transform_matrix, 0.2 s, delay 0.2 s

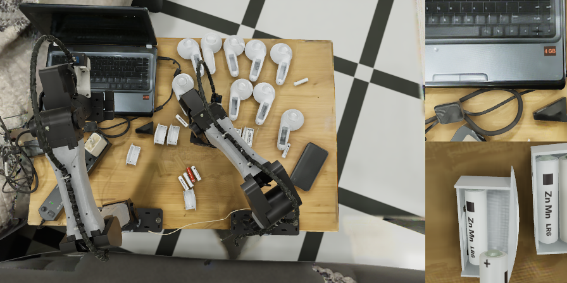R 232 -35 67, 1 0 -100, -15 -99 0, 10. L 277 248 306, 48 2 -88, -1 -100 -2, 93. Camera -17 -50 1263, 20 1 -98, 2 -100 0
right matrix: 0.988 -0.155 0.009 0.232 -0.155 -0.988 -0.001 -0.035 0.009 0.000 -1.000 0.067; gripper: 0.010
left matrix: 0.878 -0.006 0.478 0.277 -0.017 -1.000 0.019 0.248 0.478 -0.025 -0.878 0.306; gripper: 0.093

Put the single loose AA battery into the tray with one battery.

right matrix: 0.985 -0.172 -0.006 0.235 -0.172 -0.985 -0.003 -0.036 -0.005 0.004 -1.000 0.055; gripper: 0.005
left matrix: 0.878 -0.005 0.478 0.277 -0.016 -1.000 0.019 0.248 0.478 -0.024 -0.878 0.306
